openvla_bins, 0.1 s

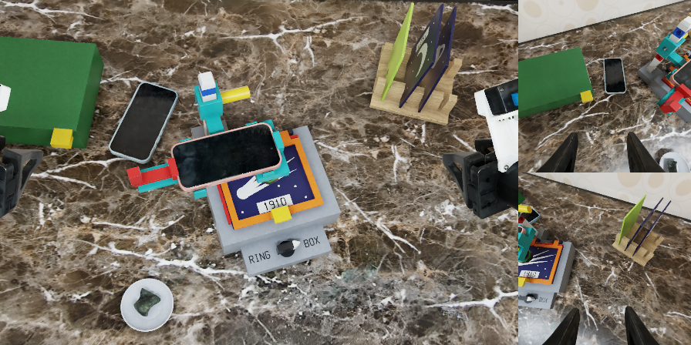R 262 -24 687, -31 -37 88, 92 -34 18, 44. L -299 -26 668, 24 -36 90, 93 35 -11, 47. Camera 850, 4 -40 -92

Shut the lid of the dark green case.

done
